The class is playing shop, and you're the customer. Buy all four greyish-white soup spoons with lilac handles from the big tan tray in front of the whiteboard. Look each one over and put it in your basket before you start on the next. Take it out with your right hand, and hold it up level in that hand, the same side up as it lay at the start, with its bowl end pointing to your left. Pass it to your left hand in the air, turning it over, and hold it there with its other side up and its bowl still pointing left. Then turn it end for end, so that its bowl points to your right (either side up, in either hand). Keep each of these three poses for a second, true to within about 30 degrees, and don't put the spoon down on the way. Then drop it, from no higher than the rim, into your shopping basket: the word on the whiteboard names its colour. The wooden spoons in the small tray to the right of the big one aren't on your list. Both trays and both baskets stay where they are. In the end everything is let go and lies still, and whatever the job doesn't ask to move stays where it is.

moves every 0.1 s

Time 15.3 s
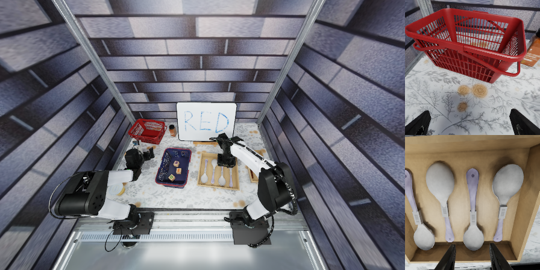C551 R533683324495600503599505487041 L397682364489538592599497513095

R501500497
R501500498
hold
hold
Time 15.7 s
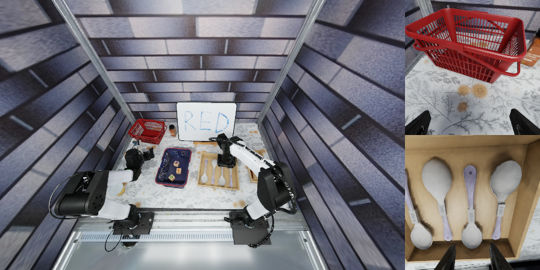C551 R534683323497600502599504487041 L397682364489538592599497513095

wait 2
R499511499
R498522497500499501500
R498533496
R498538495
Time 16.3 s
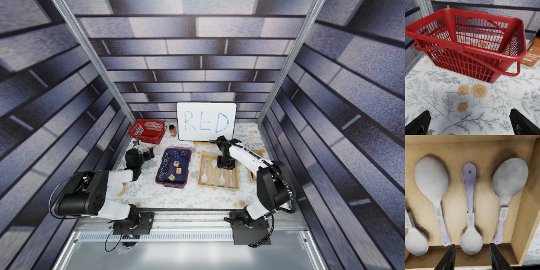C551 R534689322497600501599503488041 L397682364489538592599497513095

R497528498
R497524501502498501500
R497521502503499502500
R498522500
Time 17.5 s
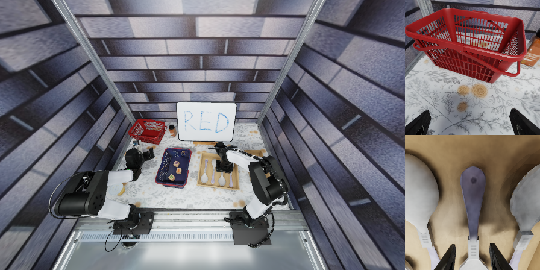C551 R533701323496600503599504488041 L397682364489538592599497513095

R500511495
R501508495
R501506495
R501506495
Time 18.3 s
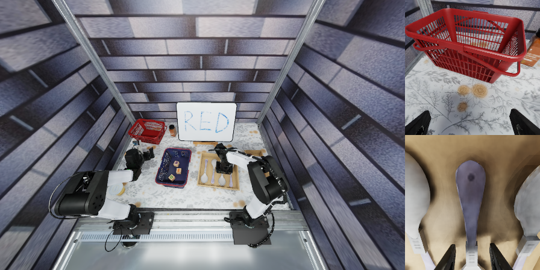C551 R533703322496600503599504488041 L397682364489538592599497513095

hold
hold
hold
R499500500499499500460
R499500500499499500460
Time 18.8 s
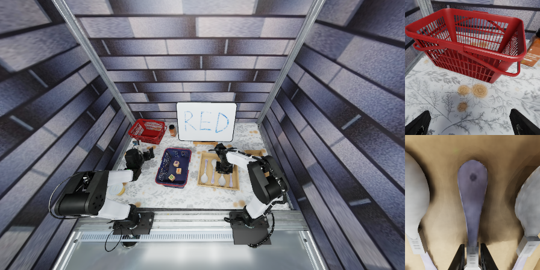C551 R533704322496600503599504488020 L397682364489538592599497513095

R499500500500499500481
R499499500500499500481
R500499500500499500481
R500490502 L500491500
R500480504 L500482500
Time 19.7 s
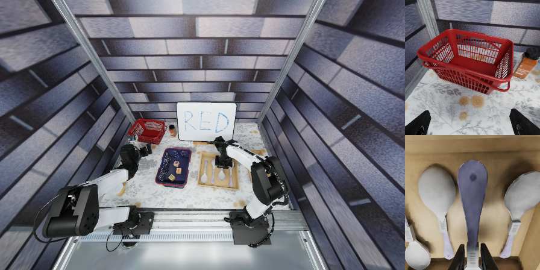C551 R531690327496600503599504488021 L397668365489535593599497513095

R504453497499513500490 L500488498496500500500
R505466494498511499490 L500496497495500500500
R504471493499511500490 L500495499
R502473495500511500490 L499490502
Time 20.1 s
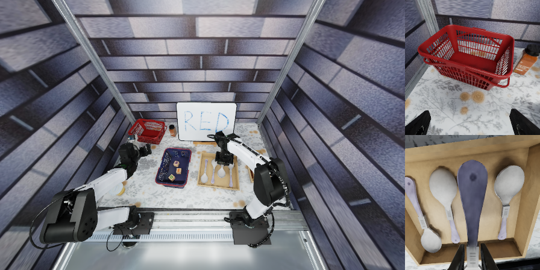C551 R531682326497600501598503480021 L397668364489540591599498513095

R501473497501511500490 L500489503
R500474499502510501490 L500488504
R499477498502509501490 L499487504
R500479498502508501490 L499487505
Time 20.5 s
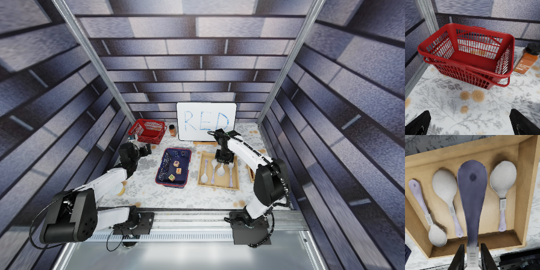C551 R530677326498600500596502472021 L397668364489540591599498513095

R499480498502507501490 L500488504
R499480499503507501490 L499493502
R499481500503506501490 L499498500
R500484499503528501490
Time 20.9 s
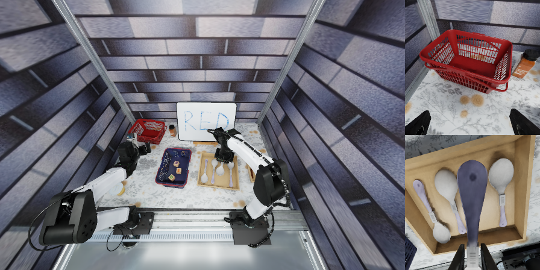C551 R530674326498600501594502467021 L397665365489538592599497513095

R501486500503550500490
R501488499503568500490
R501489500503577500490
R501489500503581500490
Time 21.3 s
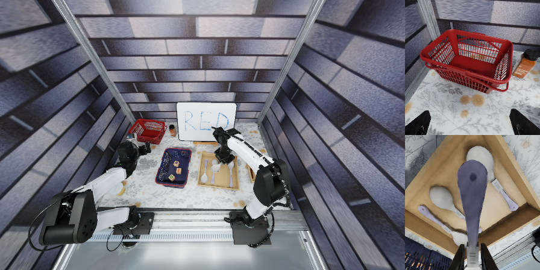C551 R527674325500600501560501420020 L397665365489538592599498513095

R501489500503584500490
R501489500503562500490
R502489500503539500490
R502489500503521501490
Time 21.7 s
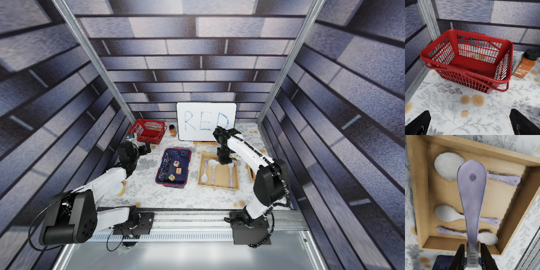C551 R525674325502600501510501400020 L397665365488538592599498513095

R502489500503512501490
R502489500503507501490
R502489500503505501490
R502490500503503501490
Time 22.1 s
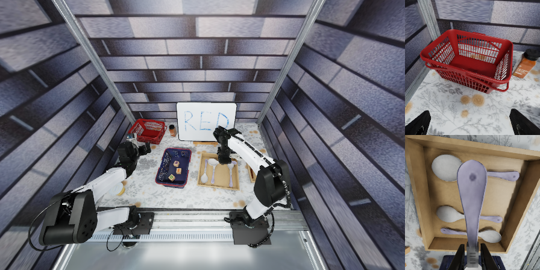C551 R524673326502600502502502400020 L397665365488538592599498513095

R502492500
R502496500
hold
hold
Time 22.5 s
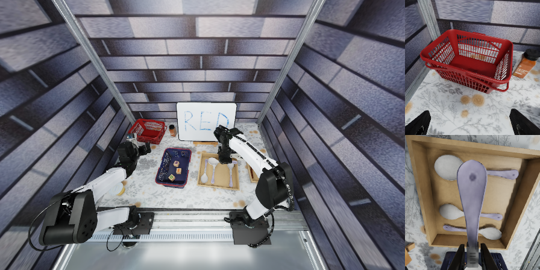C551 R524671326501600504501504400020 L397665365488538592599498513095

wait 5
R493493501504498506490 L503490500502501492500
R486484501508496513490 L505479499505502484500
R480477501512494519490 L510469498507503477500
R477474500514493522490 L517464499509505473500
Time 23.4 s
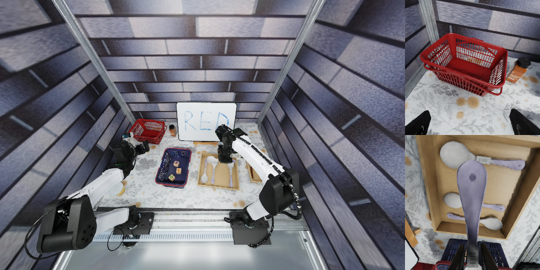C551 R521666326490599512504512401020 L397659364494535594598485512095

R475478500514492522490 L525469497507508472495
R473481502514491522490 L530476495505510471495
R472483503515490522490 L534480493503512471493
R471481506516489523490 L537479492502514471500
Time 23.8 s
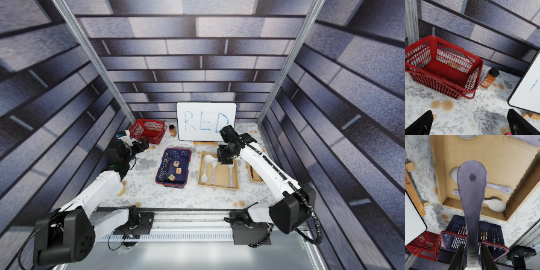C551 R515659324471593523507526404020 L405651362510528596592461502088

R471480507518488523490 L540479491501515472494
R471479508519487523490 L543480491500516472500
R470479508520486522490 L546481490499518473495
R470478508520486521490 L548482489499519474500
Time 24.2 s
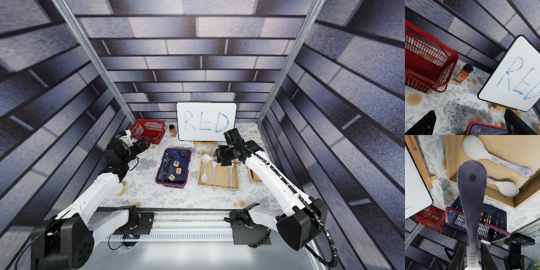C551 R509654324451581532510542410020 L416646359529523593579439490081

R470478509521485521490 L549482488498520475495
R470477508522485521490 L550482488498521475500
R470477508523484521490 L550482488497522477495
R470475508525483521490 L550483487497522478500
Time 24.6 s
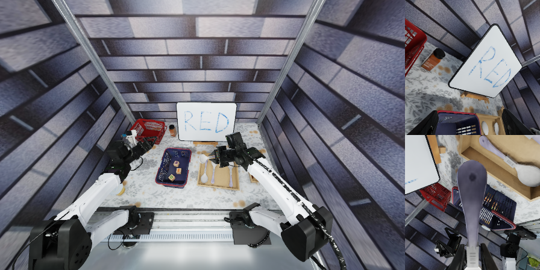C551 R502651324435566537513557419020 L430642355550517585560423479076

R470474508526483520490 L549486488495523479495
R470473507526482520490 L548488488494523480500
R471472506527482519490 L547489488493524481495
R471472504528481519490 L547487488493524482500
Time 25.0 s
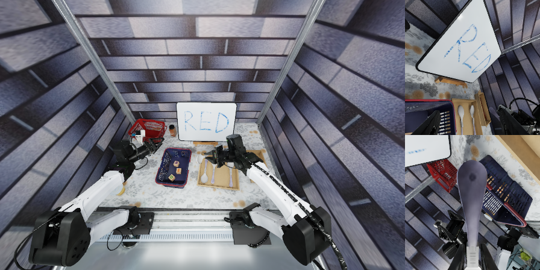C551 R496649326421549537513572432020 L444640351570512571540412475070

R472473502529481518490 L545485488493524483495
R473473502529481518490 L544486488492525484500
R473474501529481517490 L543487488491525485495
R472477500529480517490 L542489487490525486500
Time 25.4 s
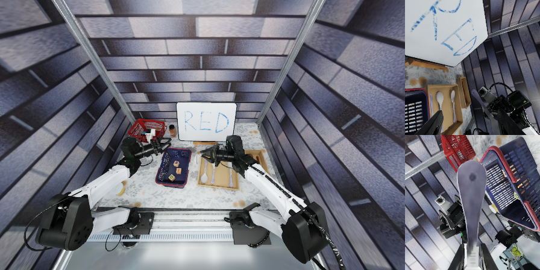C551 R490645327411531533511586450020 L456638348585506552521405477064

R472480498529479516490 L540490487489526487500
R474481496530479515490 L538490487489526488500
R475480494531479515490 L535491488488526490500
R476481493531480515490 L534493487487526491500
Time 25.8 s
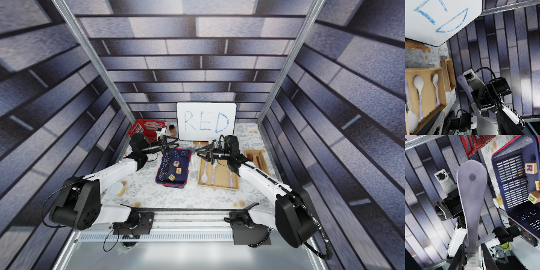C551 R483643328404515523507595469020 L467637345595502530506401485064

R478483492530481514490 L530494488488524493500
R481485491528482512490 L527496489488522494500
R486486490525485511490 L525497491490518496500
R488486490522487509490 L525498493492515497500
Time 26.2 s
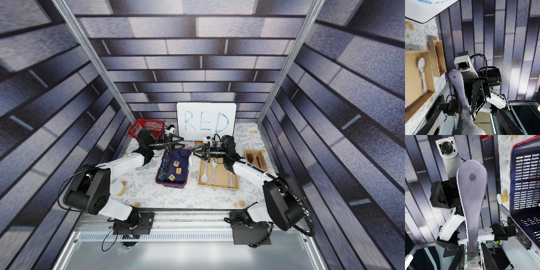C551 R478642328401504511502599487020 L475635343599498512499400495064

R492487490518490508490 L524499494494510498500
R494489492514492506490 L522500496496506499500
R496490493511494505490 L518502497497503500500
R496492494509496504490 L515502500
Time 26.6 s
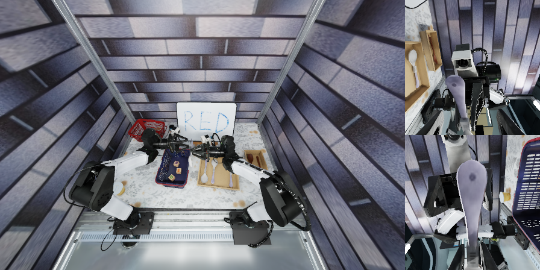C551 R477641327400500507499600494020 L481634341600497504497400497064

R497494495508496503490 L514504503
R497495496508497503490 L513506504497500500500
R497496496507497502490 L514507505497500501500
R498496498505498502490 L514506504497500501500
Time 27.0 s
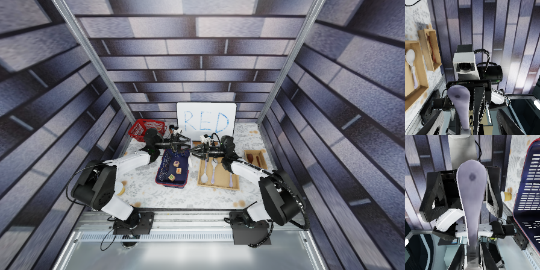C551 R477640326400498504498600499020 L484634340600497503497400497064

R499497498503499501490 L511504504
R500498500 L508506504
L505508504497499501500
L505508504497499501500
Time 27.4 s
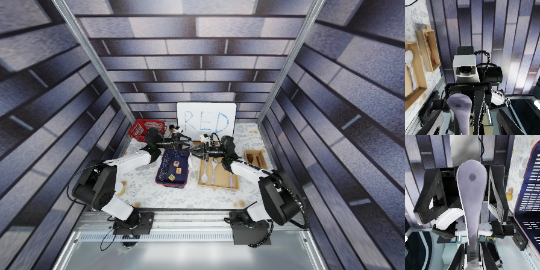C551 R477640326400497503497600501020 L485633341600497504497400497064

L505508503497499501500
L505508503497500501500
L504507502497500501500
L503504502
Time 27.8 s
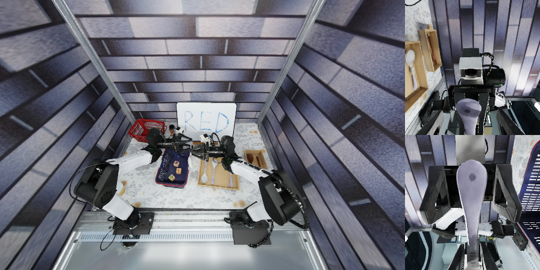C551 R477640326400497503497600501020 L486635341600498504498400499064

hold
hold
hold
hold
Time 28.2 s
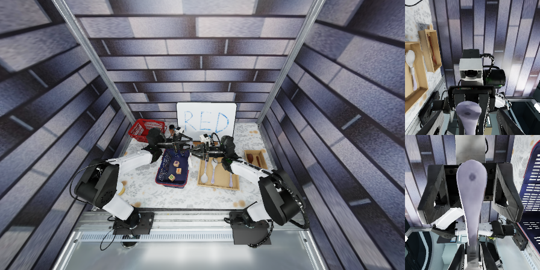C551 R477640326400497503497600501020 L486635342600498504498400499064

hold
L500500499500500500460
L500500499500500500460
L500501499500500500460
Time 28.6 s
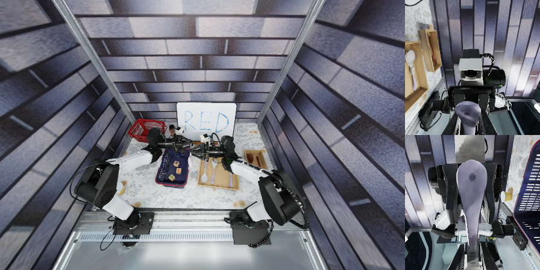C551 R477640326400497503497600501020 L486635342600498504498400500023

L500500500500500500476
L500499499500500499479
L500499499500500499480
L500499499501500499480
R500500500500500500521 L500499499
R500500500500500500521
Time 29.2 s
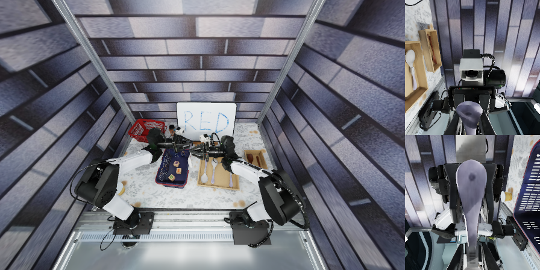C551 R477640326400497503497600501031 L486635342600498504498400500022

R500499500500500500518
L499502500
L499504500
L499504500
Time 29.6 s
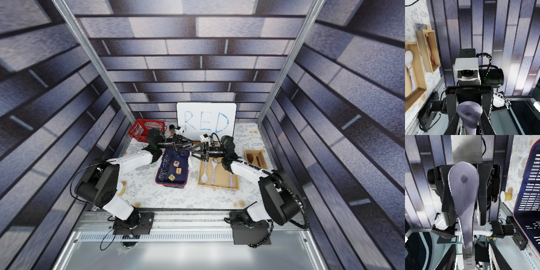C551 R477640326400498503498600501040 L486634341600497504497400498022

R511499500 L496504500
R522499500 L493502501
R529501500498507497500 L483503501504500507490
R533505499495513494500 L473502501509501513490
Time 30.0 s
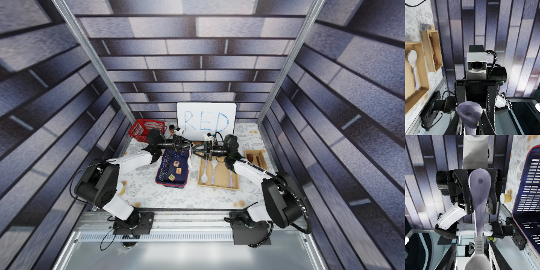C551 R482638327400498507498600501040 L484638342600501505501400499022

R530514496493517490500 L465499501514502518490
R528524500491519487500 L463492497519505520490
R526538505488520482500 L463498491518508521490
R526548507487520479500 L460508487516509523490
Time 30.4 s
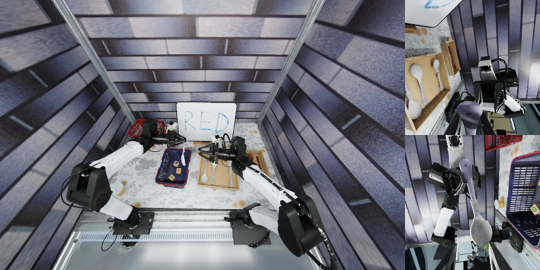C551 R489639326403508523507600496040 L475635347598517508518403481022

R524555506486518477500 L457514486515510524490
R523556504487516475500 L455518489514510525490
R521557503489513473495 L455522488513511525490
R519554502491510472495 L456521486512513525490
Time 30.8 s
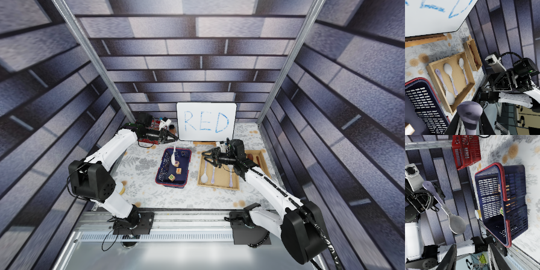C551 R496654327412533535528594481037 L463639349592538508538415463022

R516549502493506472495 L459518485511514523490
R513549501493503472500 L461514487511515522490
R512551500492500471500 L462513489511515521490
R512550498492498471500 L462513491511515520490
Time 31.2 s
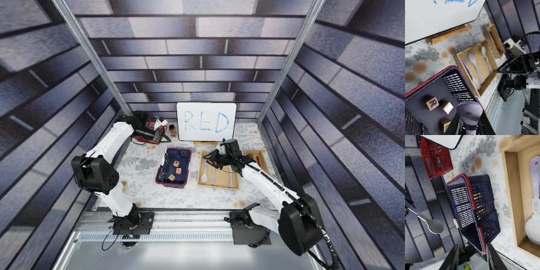C551 R499666328424556534550583474034 L451645350582557506551432447022

R511546497492496471500 L462512493510516520490
R511543496493495471500 L462512494509516520490
R511541496493493472500 L463511496509517520490
R512539495493491472500 L464512495508518519490
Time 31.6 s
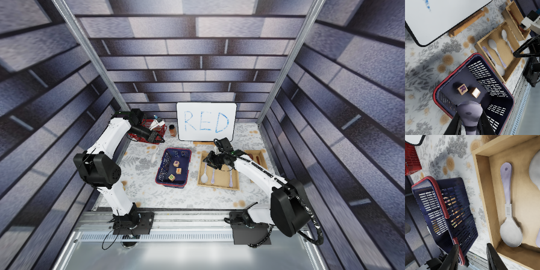C551 R501676328440576525571565473034 L440650353569572506555453431022

R512536495493490472500 L465511496508518518490
R512532493493489472500 L465511496508519518490
R512528492493488473500 L466511496508519518490
R514526491492487473500 L466510497508519518490
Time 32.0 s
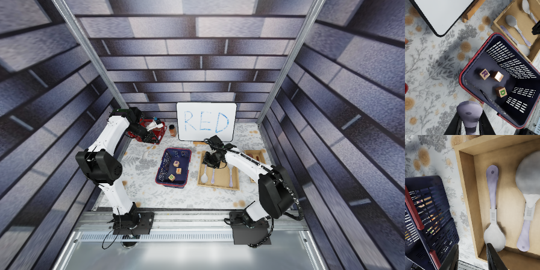C551 R502683328456589516586546480034 L429654356555584505550472418022

R515523491492486473500 L467510498506520518490
R515520490491486473500 L467510500505520518490
R515516489493490479500 L468511500504521518490
R515513488494494486500 L469511498502521518490
